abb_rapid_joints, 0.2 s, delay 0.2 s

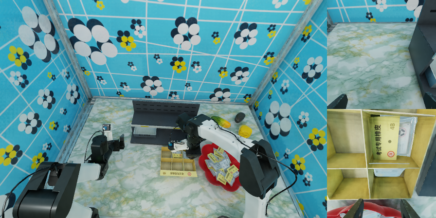R joints 35 115 92 -70 4 -56, 311 -104 75, 0 -7 -100, 100 2 0, 45. L joints -1 89 22 43 -2 -2, 388 304 82, 92 2 -40, 3 -100 1, 93. Camera -51 45 797, 67 0 -74, 3 -100 3
T_ROB_R: MoveAbsJ [34.7,114.6,92.3,-69.8,3.6,-56.2], vmax, fine, tool0;
T_ROB_R: g_MoveTo 44.9;
T_ROB_L: MoveAbsJ [-1.4,88.8,22.1,43.2,-2.1,-1.8], vmax, fine, tool0;
T_ROB_L: g_MoveTo 92.8;

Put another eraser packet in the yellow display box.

T_ROB_R: MoveAbsJ [24.1,80.2,57.8,-52.3,6.7,-84.3], vmax, fine, tool0;
T_ROB_R: g_MoveTo 60.3;
